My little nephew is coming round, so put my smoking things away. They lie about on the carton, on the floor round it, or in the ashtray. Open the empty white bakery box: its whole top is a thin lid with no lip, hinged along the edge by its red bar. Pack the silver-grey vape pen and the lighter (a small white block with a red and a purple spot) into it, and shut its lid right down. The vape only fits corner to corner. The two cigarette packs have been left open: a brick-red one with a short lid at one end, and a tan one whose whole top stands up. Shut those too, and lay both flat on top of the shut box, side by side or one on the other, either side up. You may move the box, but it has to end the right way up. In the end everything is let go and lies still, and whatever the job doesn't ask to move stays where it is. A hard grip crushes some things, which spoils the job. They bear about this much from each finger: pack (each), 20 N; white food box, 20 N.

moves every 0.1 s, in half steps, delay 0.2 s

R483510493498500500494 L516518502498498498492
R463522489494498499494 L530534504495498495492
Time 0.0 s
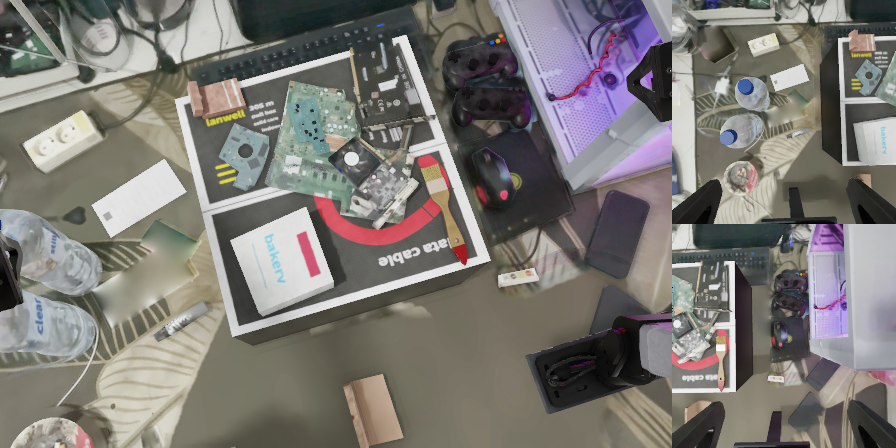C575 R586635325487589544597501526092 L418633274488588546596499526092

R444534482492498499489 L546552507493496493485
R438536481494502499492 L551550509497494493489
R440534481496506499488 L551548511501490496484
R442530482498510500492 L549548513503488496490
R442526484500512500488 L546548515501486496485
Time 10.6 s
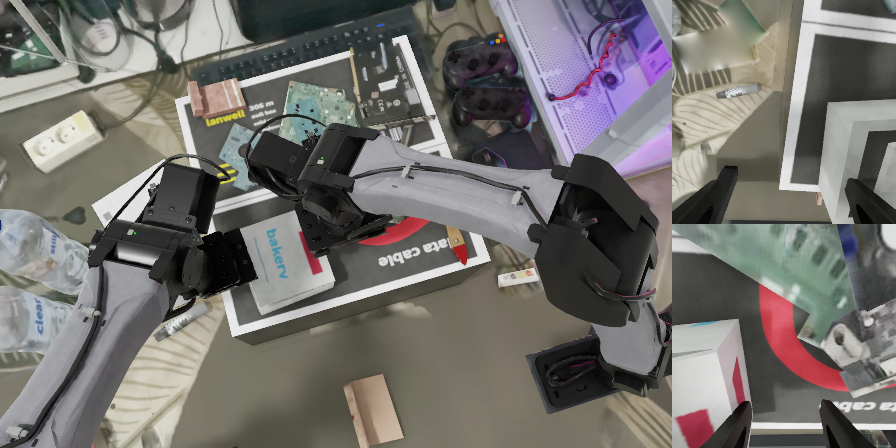C575 R504701298504600499594496534052 L459694282498599511592498539090

L523476509509504491500
L523476509509504491500
L523476509509504491500
L521480509507504493500
L519486509505504493500
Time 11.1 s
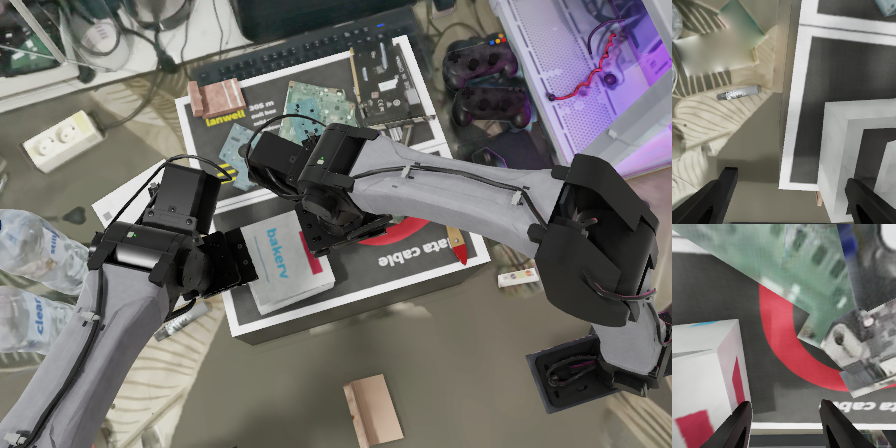C575 R504701298504600500594496534052 L460693282498599513592497538090

L515492506503504494500
R496500497 L513496506501502494500
R496500497 L513496506501502494500
R494500497 L512498504501502494500
R494500497 L510500503
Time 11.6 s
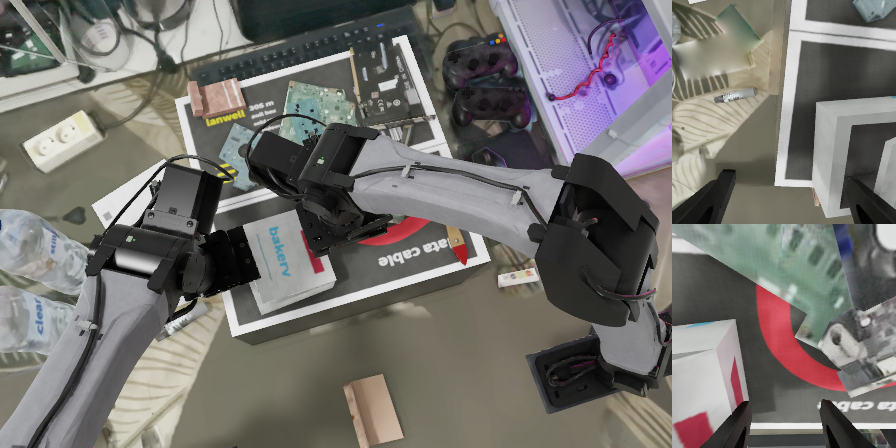C575 R504701299505600500594495534052 L461691283499599515593495537090

R492500497 L508500503
R492500497 L508502503
R492500497 L508502503
R494500497 L508502503
R494500497 L508502503
R494500497 L508502503
R494500497 L508502503
R494500497 L508502503
R494500497 L508502503
R494500497 L508502503
R500490500499498504485 L500496500501502494474
R508482503499498504485 L494492497501502494474
R527458510500500500492 L491482495504500484484
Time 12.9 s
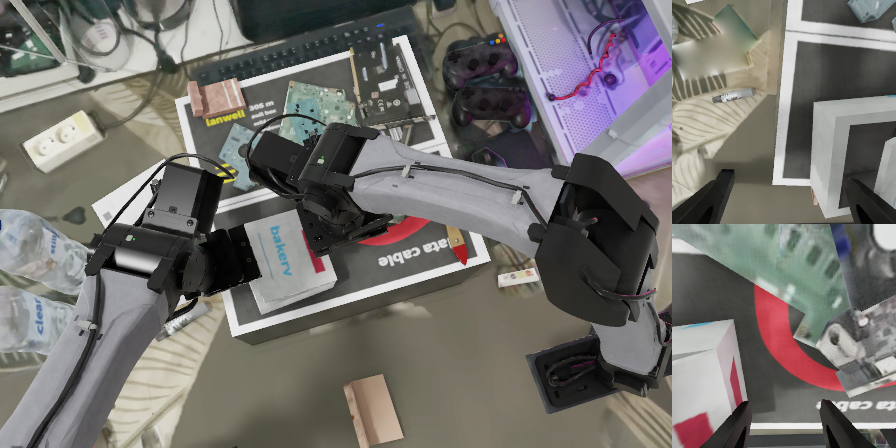C575 R503702298503600499594497534045 L463691283503599515593492536078

R552436516501504494500 L483472493505498479500
R581436516503518494500 L487468494507498469500
R605440517507532495500 L487472494507498467500
R629458516509544491500 L491482493505498464500
R627476516511554492500 L497490493505498464500
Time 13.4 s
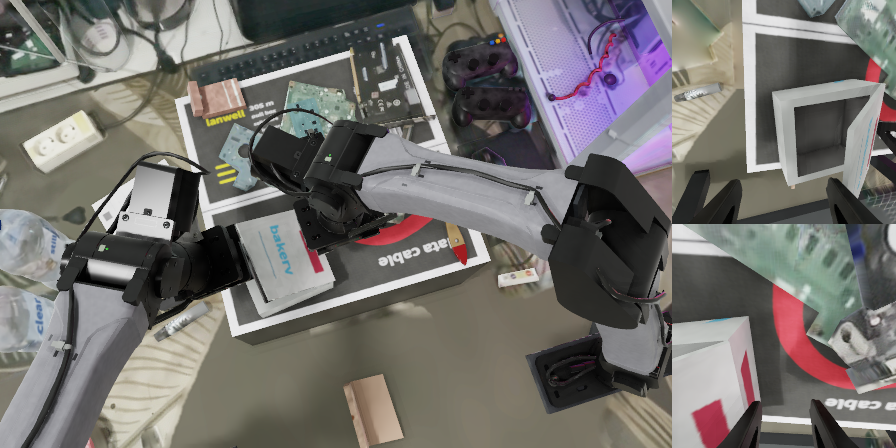C575 R506698298498600498595502532037 L467684283525595520589469533063

R623488518513558492500 L503504492503498464500
R618492519515560492500 L507516491501498464500
R618490525517560492505 L509522493501498464500
R619488527519560493505 L508520499503496464500
R623490528519562493500 L502520500504494472500
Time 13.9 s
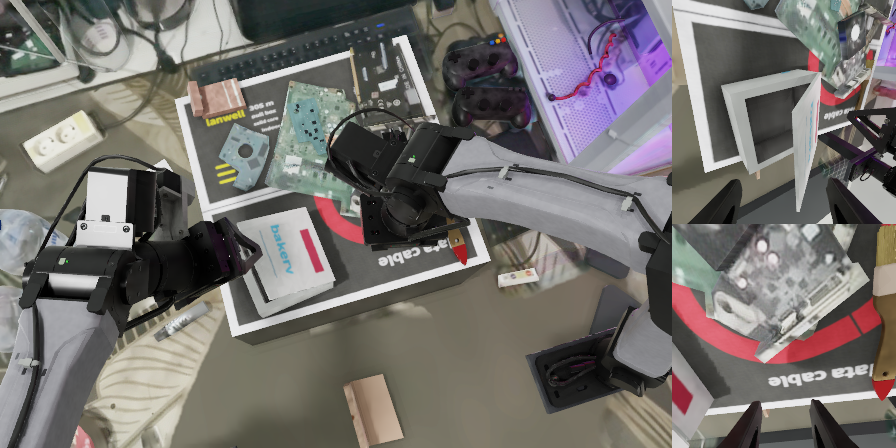C575 R524699297497600499600503502039 L473679284553581523576442529063

R626490526519562493500 L496522501503492480500
R624494524518562490500 L486524500499490492500
R624498522518560490500 L476526499496488499500
R623506518516560490505 L470530498493486505500
R625510516516562490505 L466534495491486509500
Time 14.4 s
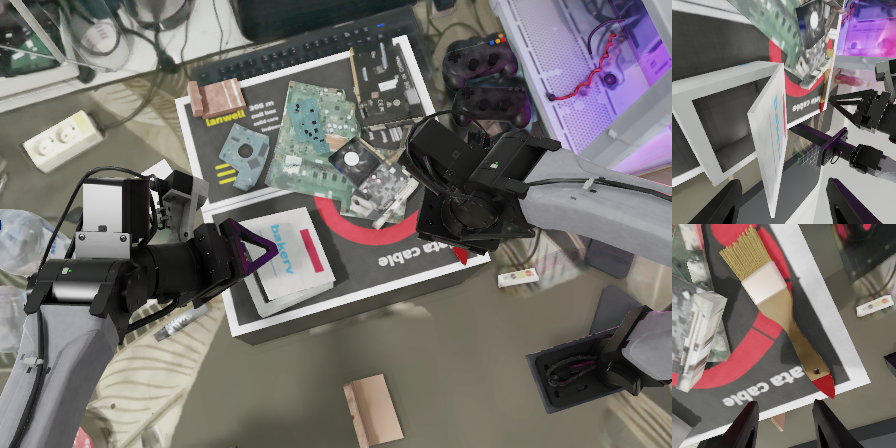C575 R540700299494600505596507472042 L478678285568569525566428523063

R619518513516562490500 L465536493489486508500
R616526509516562490500 L463538491488486510500
R610536506514562490500 L469534491490488511500
R605544503514562490500 L479524495493492509500
R595552501512560490505 L497526504491500509500
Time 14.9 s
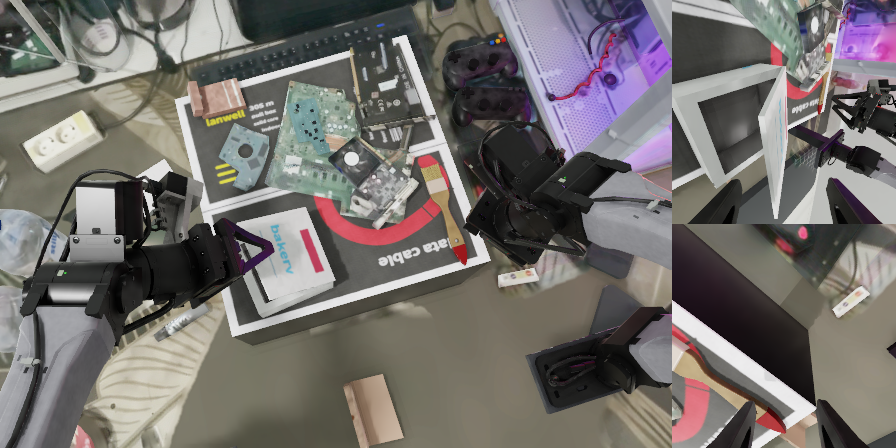C575 R557706300494599511581511442046 L476679285568569526564427525063

R585556500512558490505 L515532510489506506500
R577560501514556490500 L528540514485510504500
R572566502514556490500 L538540520485514504500
R569574498510556487500 L542528530490516503500
R567576497510556487500 L544522535492516501500
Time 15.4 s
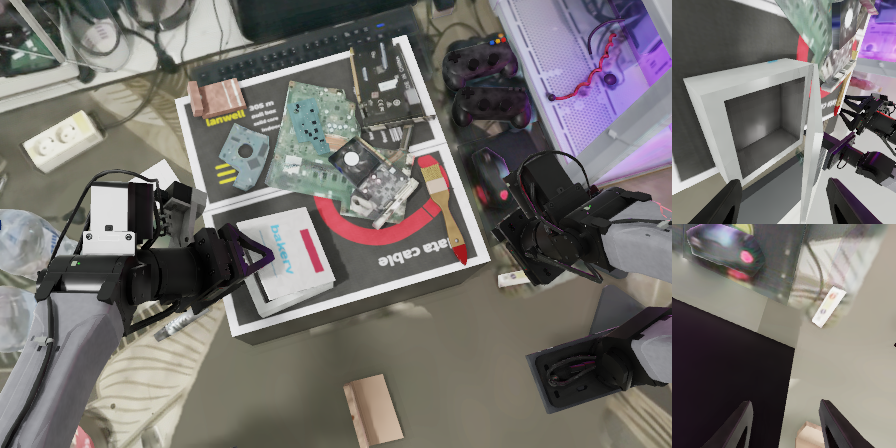C575 R569719297495599514559514420051 L477687284565573519567433532063

R561574501512554488500 L536500529500512500500
R558572504514554488500 L529482520508510499500
R553572508514550488500 L526458516516510498500
R551574511512546488500 L526444518521510497500
R544574516505538482500 L533428521527512498500
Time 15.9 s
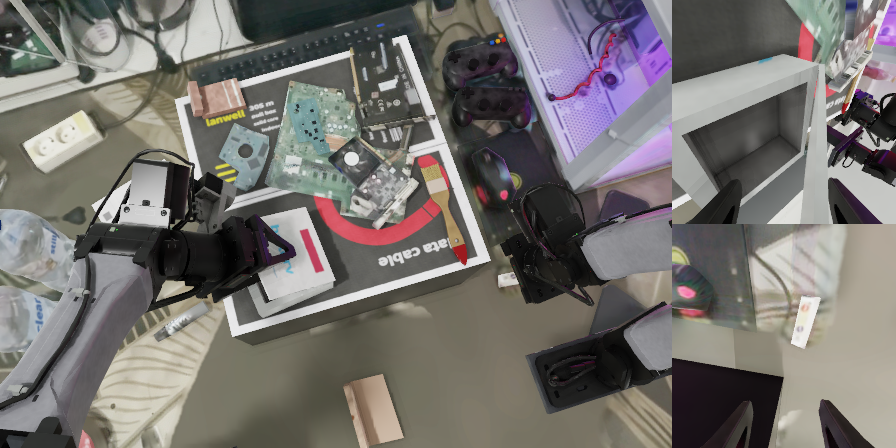C575 R576738293500599513533512406051 L483691286566574510569435530063

R538574520497530477500 L537418522529512496500
R531546527501520478500 L545420523529514496500
R529518524505516480500 L548424521527516496500
R537498509505512482500 L553430524525516495500
R544496492499512480500 L557432524523518495500
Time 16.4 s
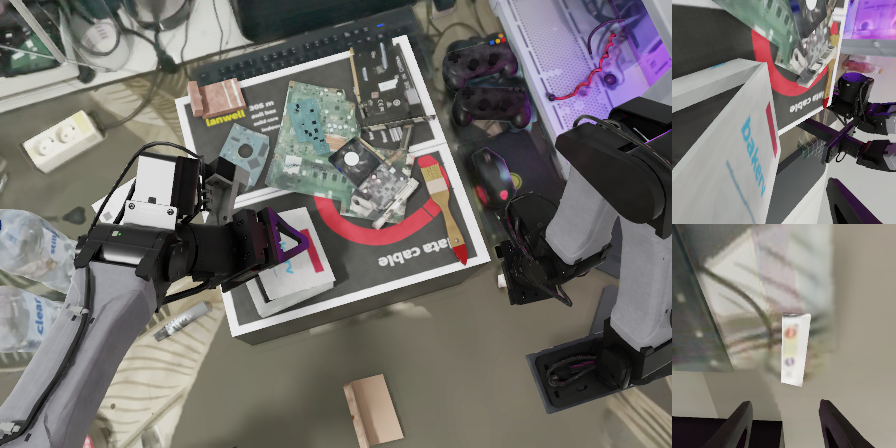C575 R576751295503599511522510403051 L488682288568572515570431518063

R546496486495510479500 L563438527521518497500
R547496482495510477500 L566444530519518497500
R545496482493508479500 L564464529512518498500
R537498479493506481500 L557484526506516499500
R529498480492504487500 L549496523502512500500
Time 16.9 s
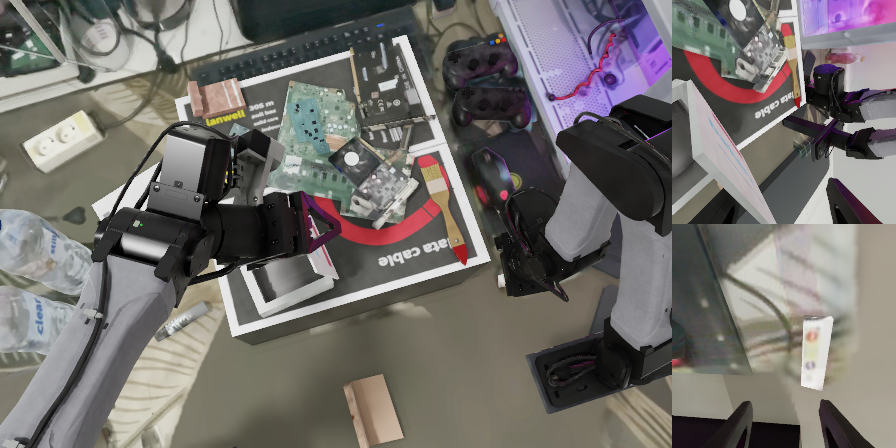C575 R577751298505599515519514403051 L498671292571568517569428502063

R518498484493502491500 L536496517502510500500
R510498489495500495500 L532496515502508500500
R503498494 L530498514502508500500
L532498515502508500500
R495498503 L532500515502508500500
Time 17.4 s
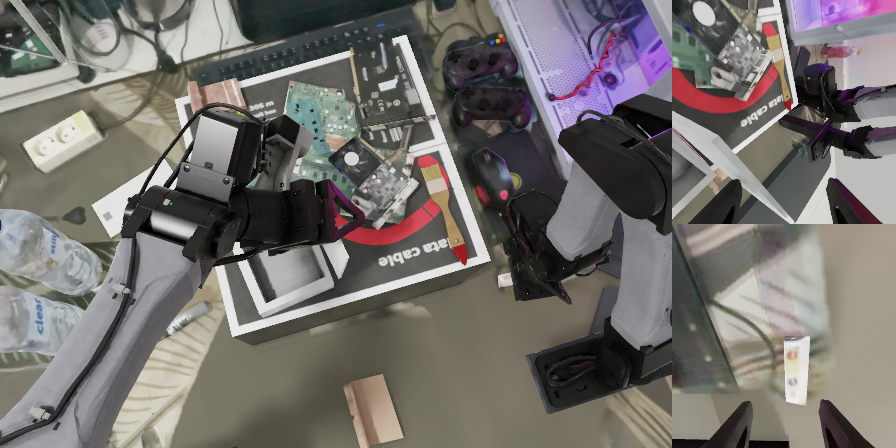C575 R582751295513599511517508402051 L504671294572568513569428497063

R495498503 L532500515502508500500
R495498503 L532500517502508500500
R496500501 L530500516502508500500
L524498514502506500500
L519496509
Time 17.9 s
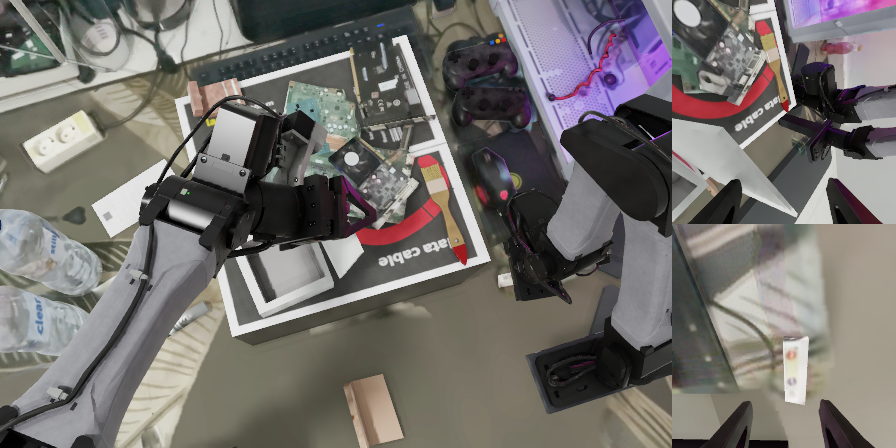C575 R582751295513599511517509402051 L507672296572568511569428496063

L517496508
L517496508
L517496508
L513498506
L506500501
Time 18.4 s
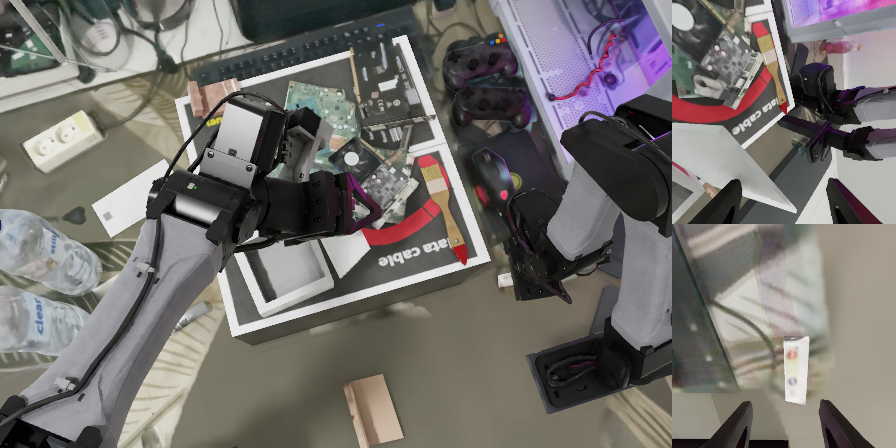C575 R582751295513599511517509402051 L509672297572568510569428495063

hold
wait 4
R503514496496500499500 L482488497
R507526491490500497500 L466472495
R507536491489498494500 L443464490496496501500
R507542493487498494500 L425460485492490501500
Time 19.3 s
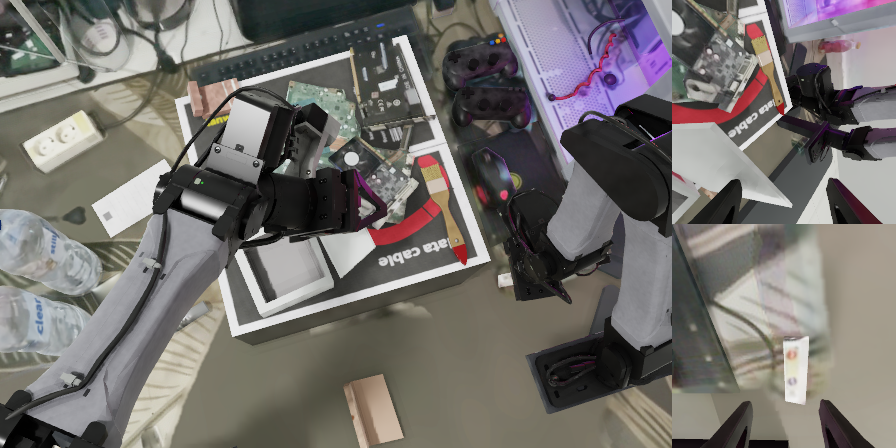C575 R582752294514599509517507402051 L510671297572569509569428493063

R502540502490498497500 L417476474483480504500
R502540502492498497500 L422488467477474505500
R502536500492498497500 L429504460473468506500
R502532500492498497500 L427530457466462509500
R500522500 L424546455462456513500
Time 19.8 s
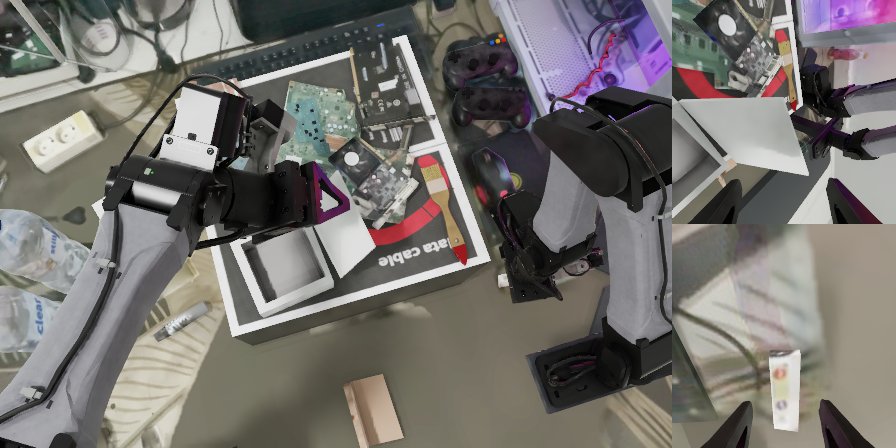C575 R583758294517599503517500401051 L498668297569571512571430504063

R502514498 L423548457462452513500
R503508494 L423544459464450513500
R505508493 L425542461466450513500
R505508495496498499461 L425542463468448512500
R505508493496498499461 L425546461468448512500
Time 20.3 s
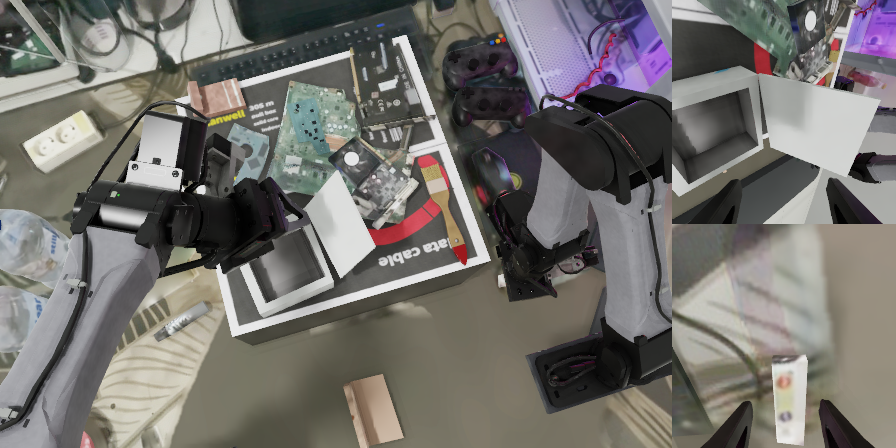C575 R582760295517598502517499401051 L484677292559579513571440537063

R503508494496496499480 L425546461470446512495
R500506498498496500491 L426544463472446512495
R501506496498498500491 L426546465474444512500
R503504494498498500492 L428546469476444511500
R503486494 L429548474480444511500
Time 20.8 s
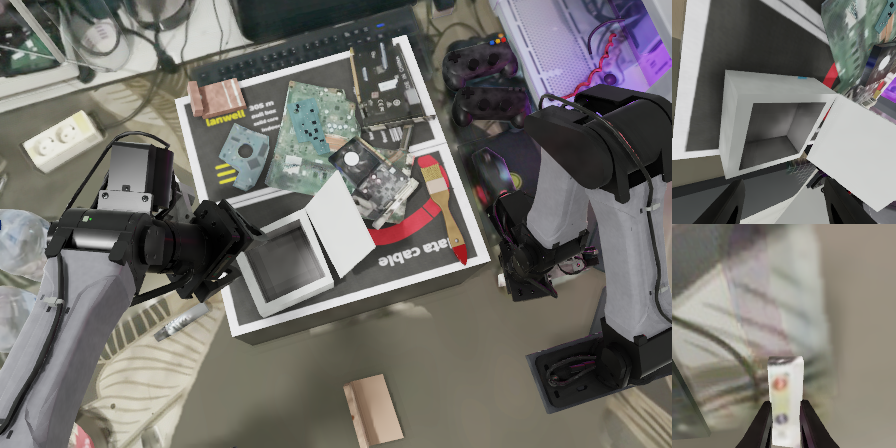C575 R583761294517598502517499401021 L472687287549586513560456567059

R503468494 L431550476482442512500
R501440496498496500490 L432552478484442512500
R501414494 L434554480486442514500
R496402485492490501490 L436556483488442514500
R498404469486482502490 L438558483488440514500
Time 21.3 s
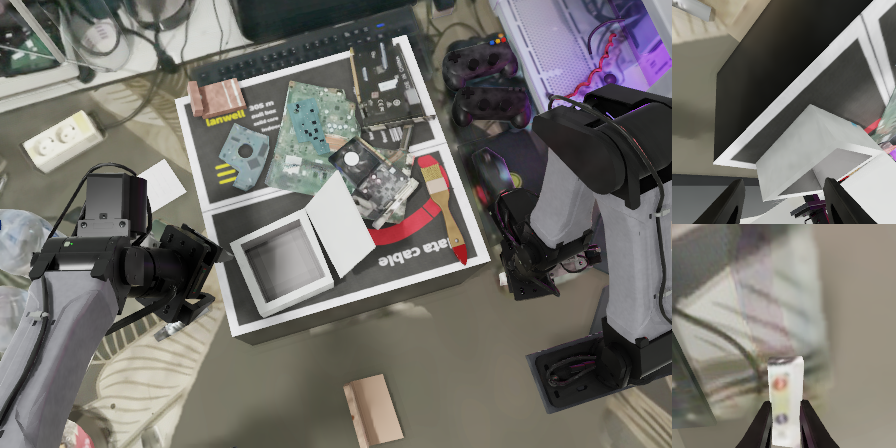C575 R582755296516599504518501402021 L460697282538591513538471588059

R497408449478474501490 L438562483490440513500
R499410437472470500490 L438566483490438515500
R496412433470466500490 L440574483490438515495
R491412436471464502490 L442578484488438514495
R484410441471462502490 L442584482488438514500
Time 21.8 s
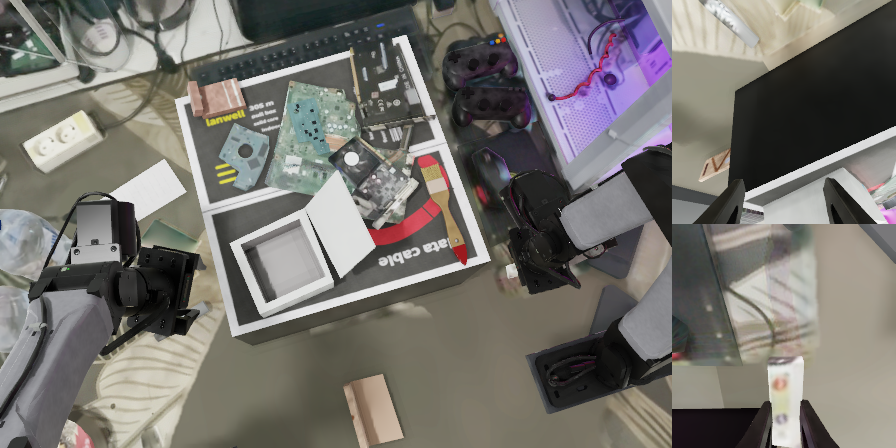C575 R580737293513599501530498405021 L452708280527595517511480597057

R479408449473462502490 L442584482490436515500
R475408452475462503490 L444584482494436515500
R473410450475462503490 L446584482496436516500
R471412449477462503490 L446584482498434516500
R467414449477462503490 L446582484498434516500
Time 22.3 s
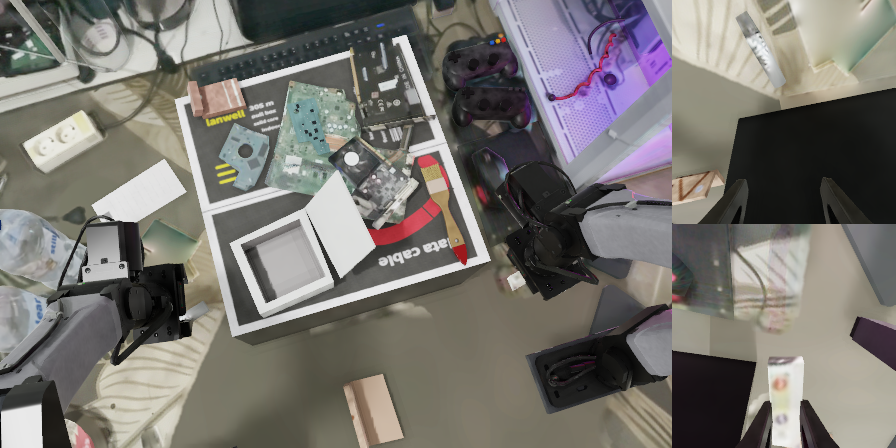C575 R575722289510599495550491414021 L445722277515598516483487598054

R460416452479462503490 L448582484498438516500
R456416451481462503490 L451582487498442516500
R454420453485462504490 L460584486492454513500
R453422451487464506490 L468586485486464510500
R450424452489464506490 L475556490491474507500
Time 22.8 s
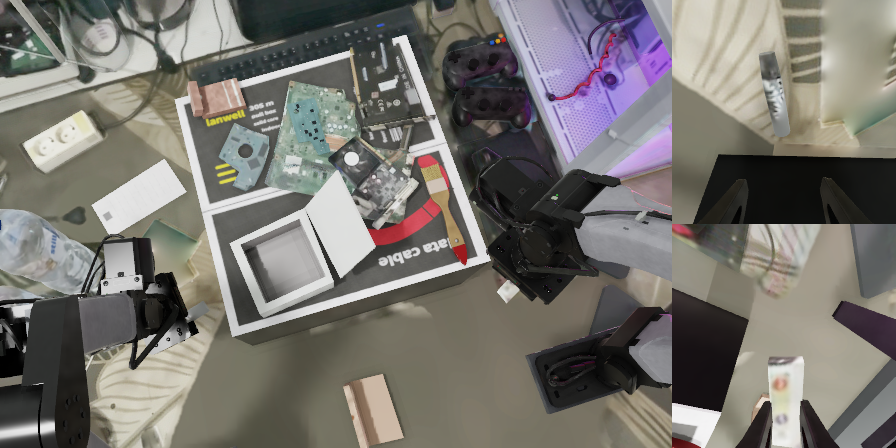C575 R565708283510599489571485431021 L438739276504599514455489589054

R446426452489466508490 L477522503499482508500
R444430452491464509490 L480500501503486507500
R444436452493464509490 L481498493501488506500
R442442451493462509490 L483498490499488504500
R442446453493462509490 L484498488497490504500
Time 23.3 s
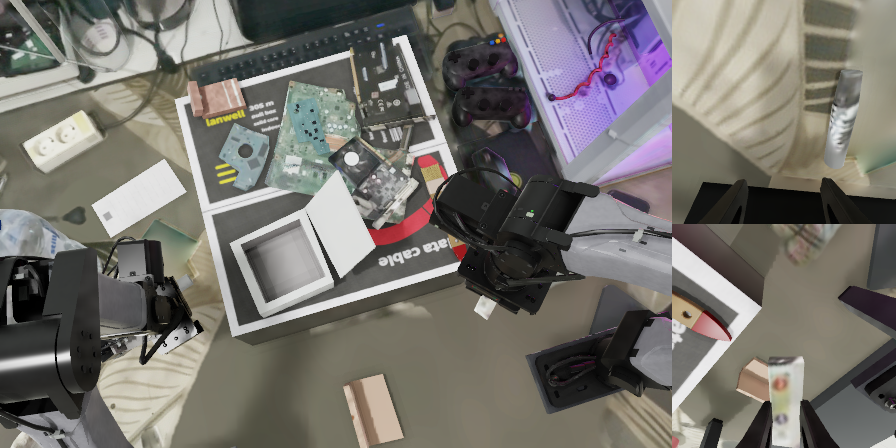C575 R552696277507599488587488452021 L437748276501600509448493585054

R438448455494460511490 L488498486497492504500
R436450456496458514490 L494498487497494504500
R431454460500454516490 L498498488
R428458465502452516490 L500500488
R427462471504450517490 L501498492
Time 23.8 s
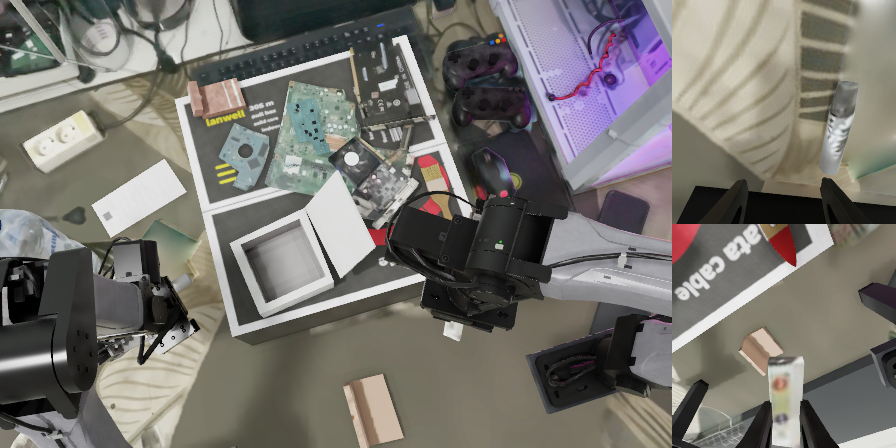C575 R536686269501599489598497480021 L434748275498600509444491582054

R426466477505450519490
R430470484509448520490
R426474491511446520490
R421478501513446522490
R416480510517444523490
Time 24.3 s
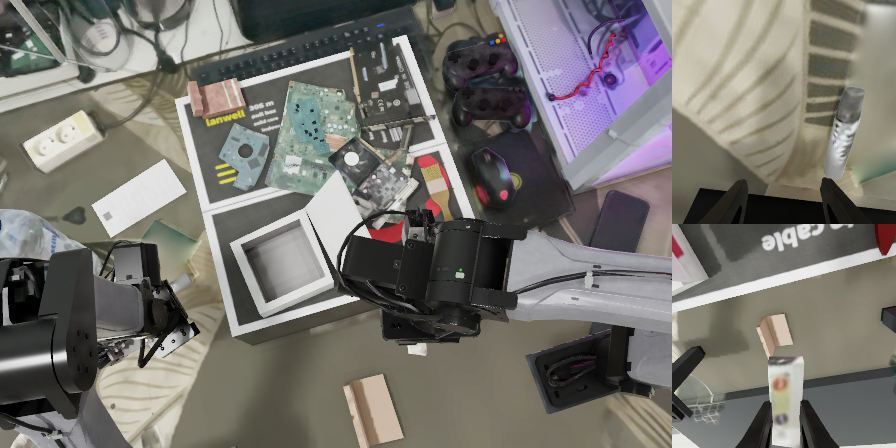C575 R523682265496599490599505511021 L434748274498600508443492582054

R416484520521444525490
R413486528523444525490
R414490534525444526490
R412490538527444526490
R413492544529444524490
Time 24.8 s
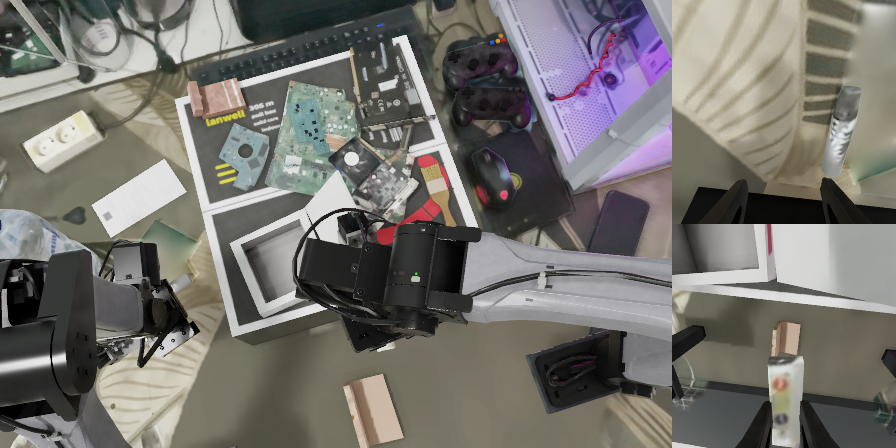C575 R512682267491599494591511539021 L434747275498600509443492582054

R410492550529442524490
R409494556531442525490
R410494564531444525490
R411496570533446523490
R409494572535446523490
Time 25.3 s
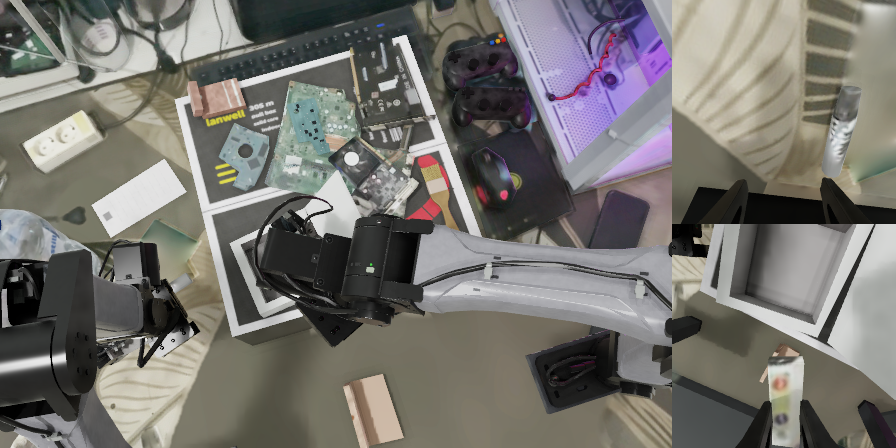C575 R500685273485599500571511569021 L434747275498600509443492582054

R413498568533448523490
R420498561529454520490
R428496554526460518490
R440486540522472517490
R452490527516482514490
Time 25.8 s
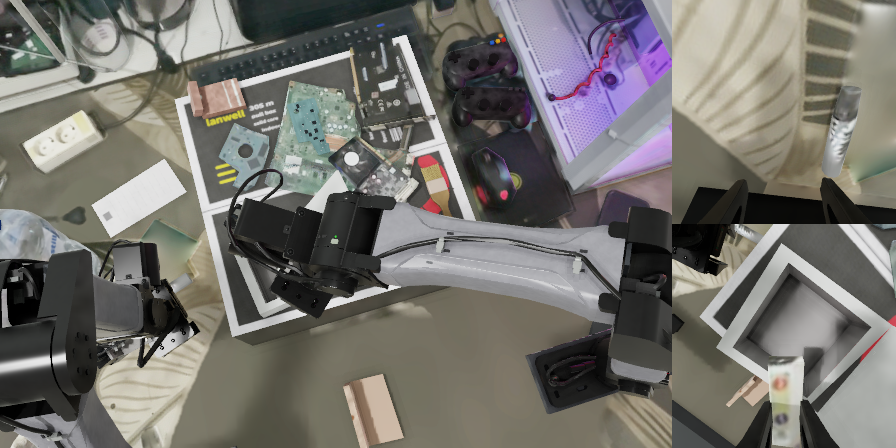C575 R489691284479598506544504590021 L434747275498600509443492582054

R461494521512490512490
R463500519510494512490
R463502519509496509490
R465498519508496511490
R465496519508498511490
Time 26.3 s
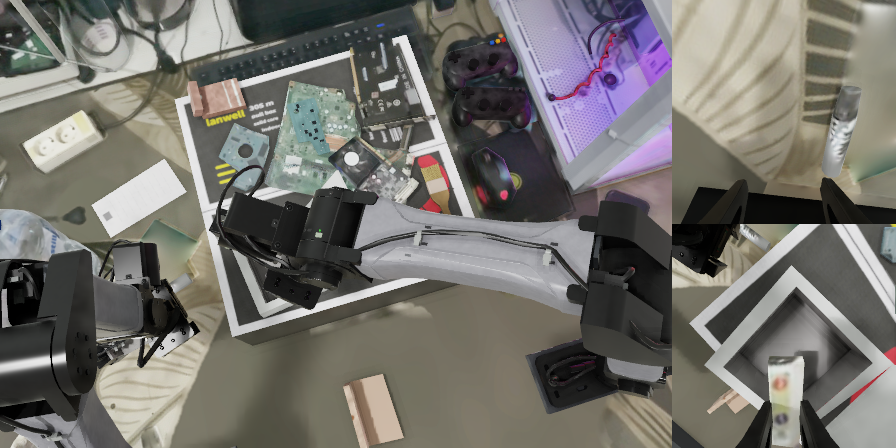C575 R487694285479597507537501593021 L434747275498600509443492582054

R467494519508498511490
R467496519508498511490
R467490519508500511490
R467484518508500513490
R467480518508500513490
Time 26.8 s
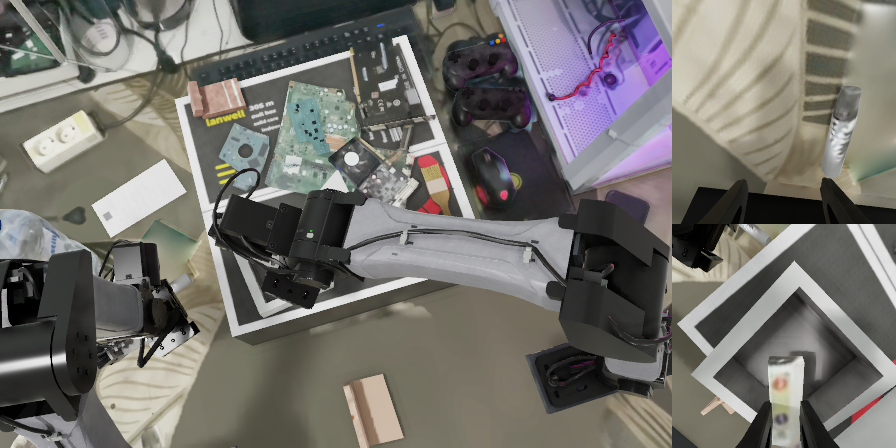C575 R487698285481598507535500594021 L434747275498600509443492582054

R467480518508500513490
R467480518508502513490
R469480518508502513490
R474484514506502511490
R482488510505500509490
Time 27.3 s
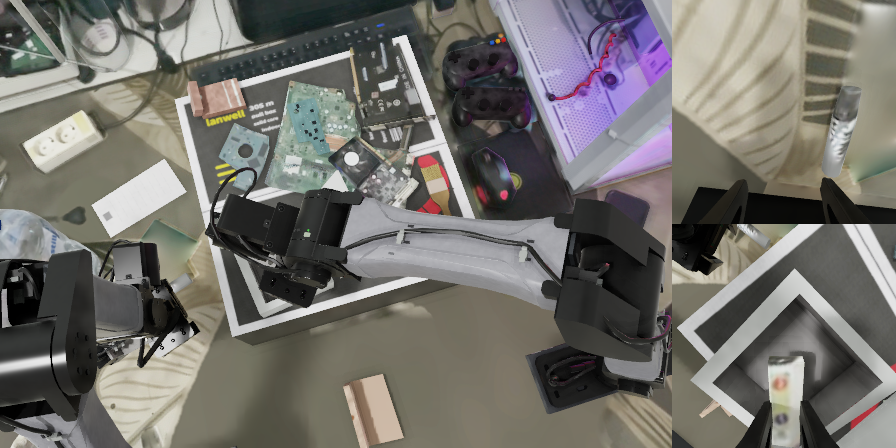C575 R485697286479597508534500594021 L434747275498600509443492582054

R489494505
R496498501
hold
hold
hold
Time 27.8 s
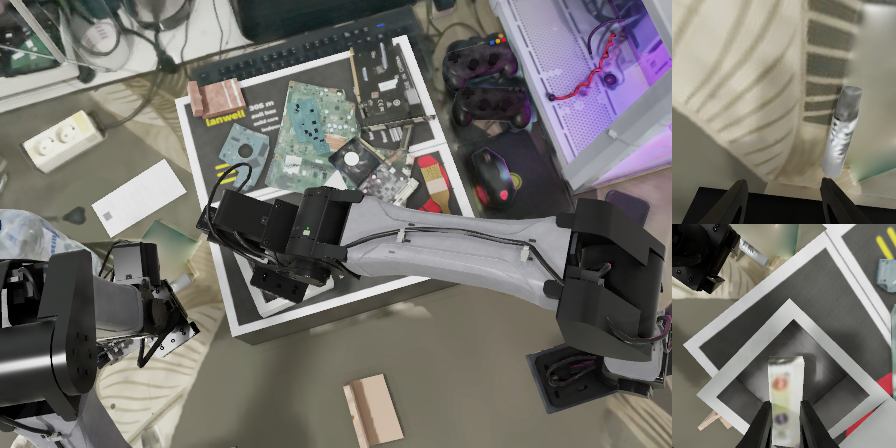C575 R482696288475596510535499594021 L434747274498600509443492582054

hold
R504500499
R504500499
hold
R504500499
hold
R504510501499500496490 L492500515497502504500
R504522501499500494490 L484500530493502507500
R506532501497500492490 L473500551490500513500
R506542503497500490490 L462502565488502516500
R506548503498500488490 L463512547483500518500
R504548503498500488490 L466520523477500517500
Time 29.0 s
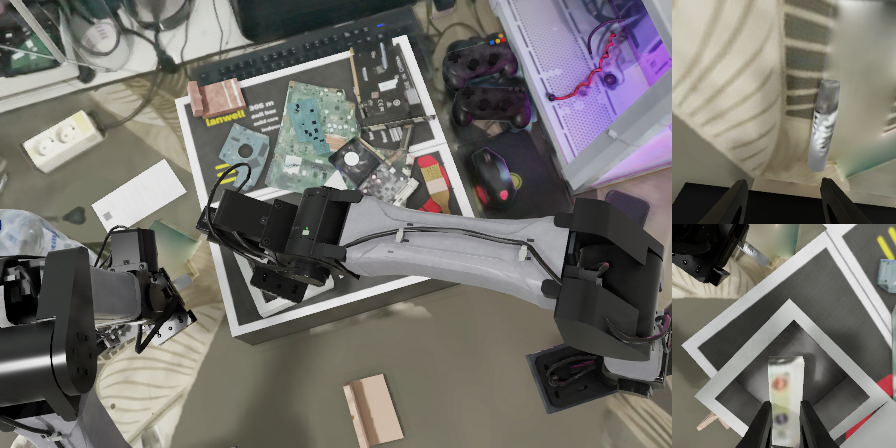C575 R482697288476596510534499594021 L432746281496600509443490582054

R501544504497500490490 L473522502476500515500
R501540506497500492490 L478520499478500513500
R499534506499500492490 L485518494484502510500
R495530505499500494490 L489518490487502506500
R493522505 L494520487489502505500
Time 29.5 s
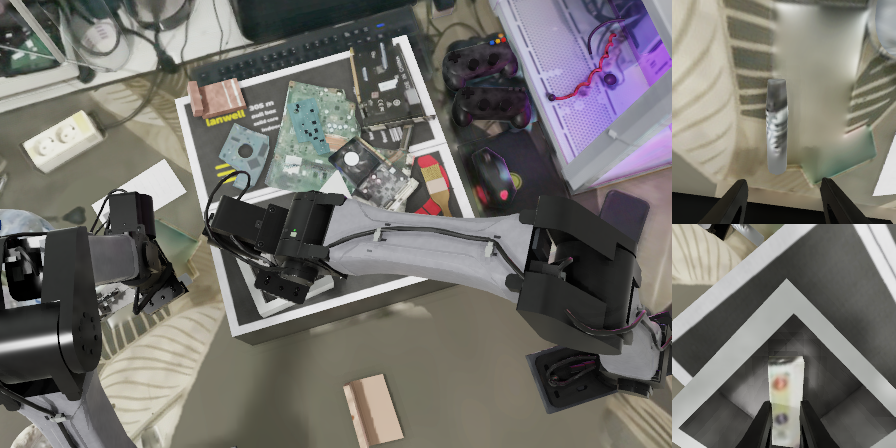C575 R484705288483598508534498594021 L427745289488599503443491582054

R492512503 L495520491491502505500
R492508503500500500517 L495518495493502505500
R492506503500500500517 L495518495493502505500
R492506503500500498512 L496516497493502503500
R493508503 L498508502
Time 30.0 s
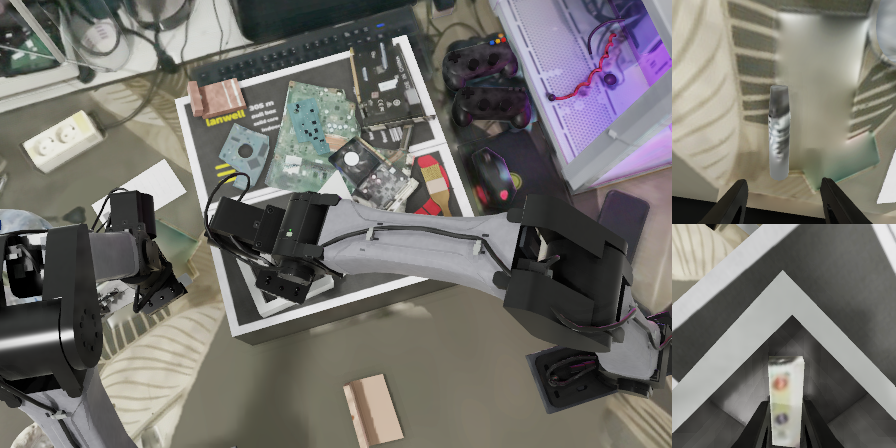C575 R484707289484598508534498594037 L427747288487599499443493582054

R498508502
R504506499
R504502499
hold
R502470498501500504500 L500514498498500500500
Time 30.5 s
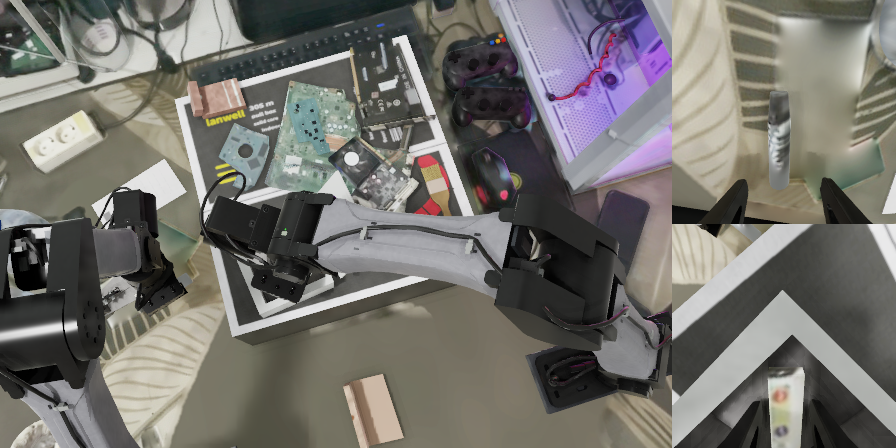C575 R483708289484598508534498594037 L426748288486599498444494583054

R502440498504500513500 L500530498496500499500
R502434498504500515500 L500532500
R509412481506502517500 L500534502496500499500
R515400464505504519500 L499532510498500500500
R518408456504506517500 L498528512
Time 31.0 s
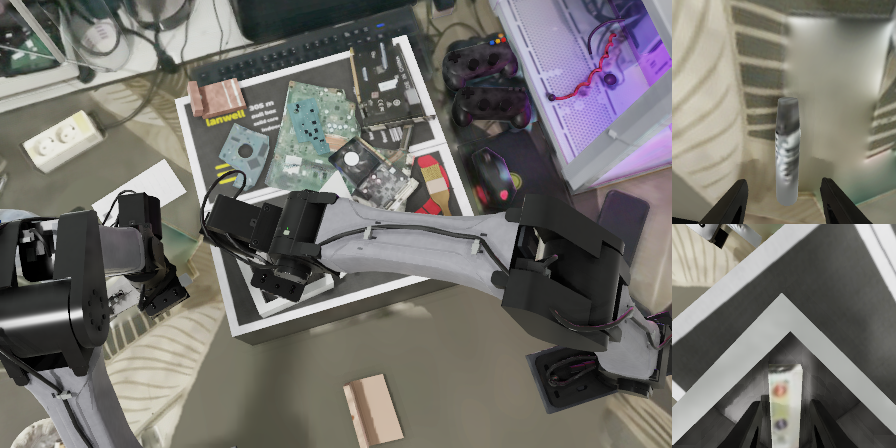C575 R482705289482598509534498594037 L427752286486599494444498583054

R525434437500510512493 L499530508498500500500
R531464422497514504493 L499530506498500500500
R541490413494518499491 L499530510498500500500
R539498411494520499495 L499526506
R540504415494522499493 L499516504
